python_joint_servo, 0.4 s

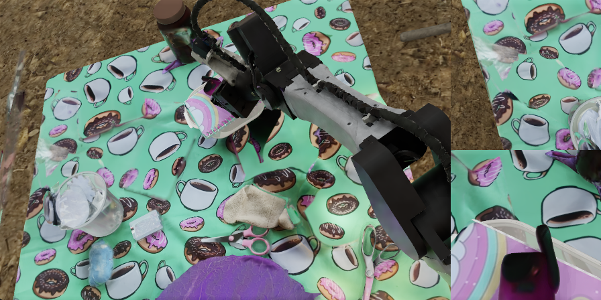R joints 41 149 128 -17 -20 -14, 474 89 87, 33 75 -58, 91 -41 -2, 54. L joints 13 77 97 -83 6 12, 278 449 310, 47 1 -88, -1 -100 -1, 93. Camera -1 -204 724, 45 35 -82, 17 -94 -30
right.servo_j([0.714, 2.603, 2.239, -0.302, -0.356, -0.253])
right.gripper.move(0.054)
left.servo_j([0.234, 1.349, 1.700, -1.446, 0.101, 0.216])
left.gripper.move(0.093)

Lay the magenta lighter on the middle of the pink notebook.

right.servo_j([0.699, 2.474, 2.155, -0.329, -0.375, -0.250])
right.gripper.move(0.055)
